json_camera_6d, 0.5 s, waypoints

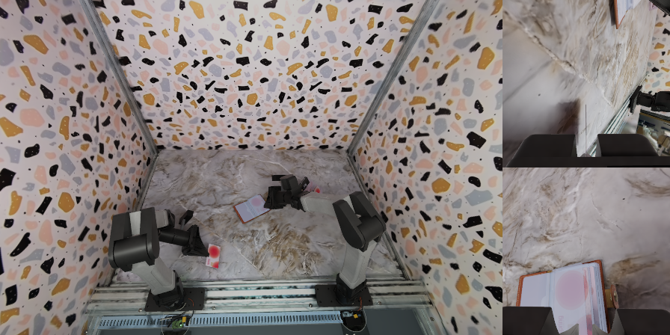R 74 185 976, -59 10 80, 81 2 59, 15. L -177 343 810, 82 37 43, 57 -56 -60, 0. Camera 883, 3 -66 -75
{"right": {"position": [0.074, 0.185, 0.976], "rotation": [-0.043, -0.995, 0.095, 0.806, 0.022, 0.592], "gripper": 0.015}, "left": {"position": [-0.177, 0.343, 0.810], "rotation": [-0.020, -0.739, 0.673, 0.569, -0.562, -0.600], "gripper": 0.000}}

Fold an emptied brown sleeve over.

{"right": {"position": [0.047, 0.182, 0.952], "rotation": [0.017, -0.986, 0.166, 0.694, 0.131, 0.707], "gripper": 0.016}, "left": {"position": [-0.178, 0.343, 0.812], "rotation": [-0.018, -0.749, 0.663, 0.573, -0.551, -0.607], "gripper": 0.000}}
